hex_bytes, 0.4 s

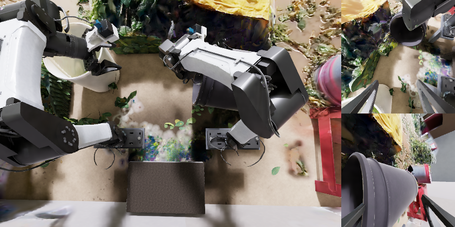R 146 549 290, 72 50 48, 61 -78 -10, 94. L -204 480 263, 62 76 17, 26 0 -96, 78. Camera 864, -5 99 15, 100 5 0

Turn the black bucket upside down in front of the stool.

82661F7358767E481B0248008008008008008002A5
